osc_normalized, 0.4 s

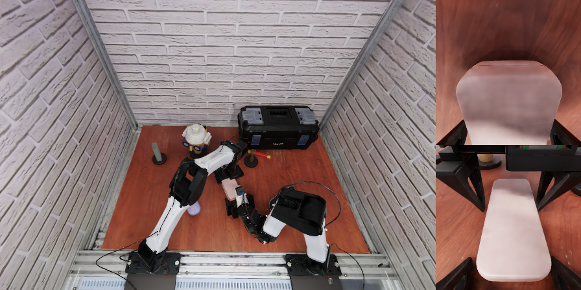R 274 -20 14, 84 34 -42, 37 -93 -1, 86. L 360 14 24, -1 1 -100, 37 -93 -2, 86. Camera -116 73 900, 62 -1 -78, 1 -100 2

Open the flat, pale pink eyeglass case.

[0.001, 0.003, -0.002, 0.000, 0.000, 0.000, -0.86, -0.003, -0.002, -0.001, 0.000, 0.000, 0.000, -0.87]
